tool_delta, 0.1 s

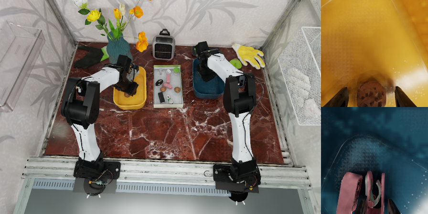R 255 867 635, 23 93 29, 47 16 -87, 28. L -156 869 542, 13 96 25, 89 0 -45, 55. Camera 891, 1 89 45, 100 -1 0

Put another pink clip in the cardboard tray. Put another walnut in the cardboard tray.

R500500500500500500499 L500500500500500500501
